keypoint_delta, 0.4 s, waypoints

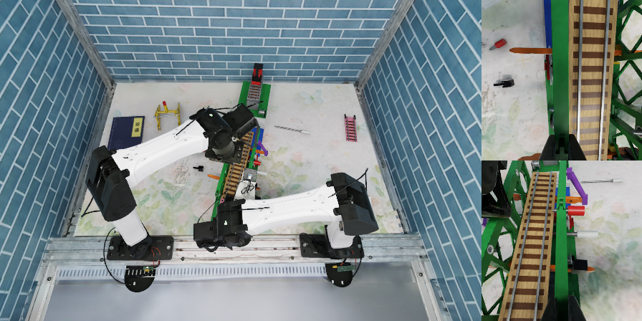R 31 707 292, 11 59 80, 98 6 -19, 11. L -24 708 414, 8 95 29, 98 -2 -21, 12. Camera 890, 2 87 49, 100 -2 0

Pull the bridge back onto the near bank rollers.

R502499502515497501493494506 L499497500487500506510499501
